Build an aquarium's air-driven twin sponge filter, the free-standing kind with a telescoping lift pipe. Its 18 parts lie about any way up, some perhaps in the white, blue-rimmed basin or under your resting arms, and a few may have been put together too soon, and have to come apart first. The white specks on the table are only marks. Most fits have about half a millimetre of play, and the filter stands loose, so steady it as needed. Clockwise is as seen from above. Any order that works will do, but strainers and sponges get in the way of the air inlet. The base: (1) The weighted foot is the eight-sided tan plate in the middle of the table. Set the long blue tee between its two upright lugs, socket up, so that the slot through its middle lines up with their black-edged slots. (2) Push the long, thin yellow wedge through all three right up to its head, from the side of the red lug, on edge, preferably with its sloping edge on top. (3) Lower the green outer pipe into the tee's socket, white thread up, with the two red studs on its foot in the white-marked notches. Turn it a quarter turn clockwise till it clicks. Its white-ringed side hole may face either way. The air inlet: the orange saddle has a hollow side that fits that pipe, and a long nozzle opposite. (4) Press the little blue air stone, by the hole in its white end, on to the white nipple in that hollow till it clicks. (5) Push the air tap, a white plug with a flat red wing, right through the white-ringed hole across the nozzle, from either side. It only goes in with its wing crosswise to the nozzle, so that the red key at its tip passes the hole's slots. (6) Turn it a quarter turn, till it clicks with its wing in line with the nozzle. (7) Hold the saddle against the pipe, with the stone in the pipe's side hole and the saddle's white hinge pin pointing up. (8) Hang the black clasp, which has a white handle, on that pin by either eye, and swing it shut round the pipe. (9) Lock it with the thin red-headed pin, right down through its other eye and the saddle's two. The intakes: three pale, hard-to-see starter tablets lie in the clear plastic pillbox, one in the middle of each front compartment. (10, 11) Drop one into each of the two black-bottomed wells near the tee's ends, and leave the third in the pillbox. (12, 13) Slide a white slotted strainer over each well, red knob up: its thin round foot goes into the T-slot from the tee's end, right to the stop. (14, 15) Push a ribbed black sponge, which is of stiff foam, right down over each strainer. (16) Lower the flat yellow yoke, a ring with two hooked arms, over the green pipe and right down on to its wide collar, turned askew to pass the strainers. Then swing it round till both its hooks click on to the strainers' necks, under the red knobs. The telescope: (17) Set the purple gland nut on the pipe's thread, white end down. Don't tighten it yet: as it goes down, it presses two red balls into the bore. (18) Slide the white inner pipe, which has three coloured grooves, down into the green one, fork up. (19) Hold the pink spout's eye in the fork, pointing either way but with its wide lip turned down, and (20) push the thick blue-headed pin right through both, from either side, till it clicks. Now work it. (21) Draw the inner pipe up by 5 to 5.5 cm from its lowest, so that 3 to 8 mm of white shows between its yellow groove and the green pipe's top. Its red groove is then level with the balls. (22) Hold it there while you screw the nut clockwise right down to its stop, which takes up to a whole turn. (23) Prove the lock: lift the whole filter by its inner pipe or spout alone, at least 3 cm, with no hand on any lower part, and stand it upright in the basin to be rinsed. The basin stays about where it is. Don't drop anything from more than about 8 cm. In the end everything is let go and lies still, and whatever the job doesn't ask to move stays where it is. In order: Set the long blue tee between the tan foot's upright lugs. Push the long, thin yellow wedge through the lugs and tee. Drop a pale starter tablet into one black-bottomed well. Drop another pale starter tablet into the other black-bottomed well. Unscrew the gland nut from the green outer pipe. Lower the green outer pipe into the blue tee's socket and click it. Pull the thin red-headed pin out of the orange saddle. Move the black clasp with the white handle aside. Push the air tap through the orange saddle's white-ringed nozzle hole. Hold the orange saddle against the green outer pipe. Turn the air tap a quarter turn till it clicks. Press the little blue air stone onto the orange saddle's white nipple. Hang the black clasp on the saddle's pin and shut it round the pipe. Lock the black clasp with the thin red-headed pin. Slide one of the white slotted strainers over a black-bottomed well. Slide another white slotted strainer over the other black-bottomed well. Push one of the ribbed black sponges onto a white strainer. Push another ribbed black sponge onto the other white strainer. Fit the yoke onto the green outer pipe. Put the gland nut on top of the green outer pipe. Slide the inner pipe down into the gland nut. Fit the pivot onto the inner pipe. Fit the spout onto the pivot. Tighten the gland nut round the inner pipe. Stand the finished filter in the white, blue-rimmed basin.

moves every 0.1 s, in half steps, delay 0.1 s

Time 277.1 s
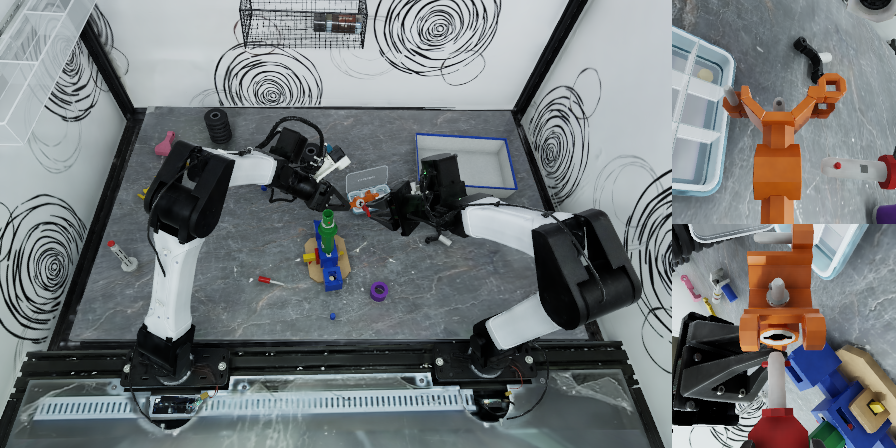C558 R522685377426557535534577446027 L512697387588547489524439425013

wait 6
R500504500497498503490
R501506501495496506490
R500506503493494507490
R500502506493492510490
R496494504498492509490
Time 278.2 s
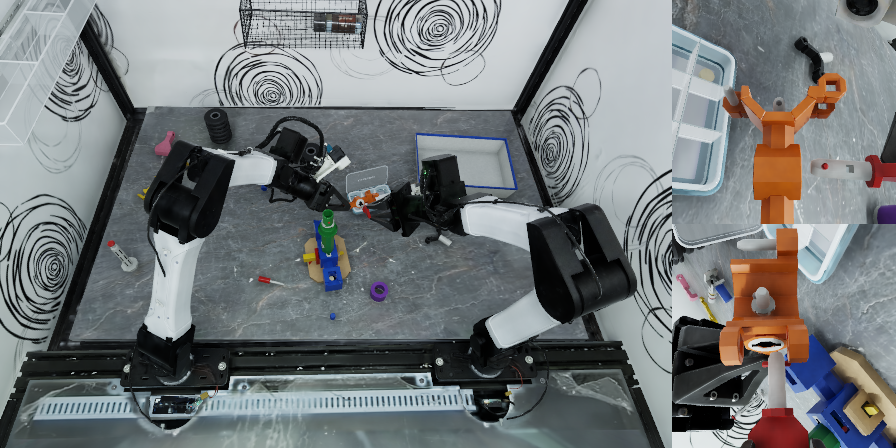C558 R523688377425557532534576444027 L512697387588547490524439425013

R496492502499494507490
R496492499500496506490
R496492499
R497494500
R500496500
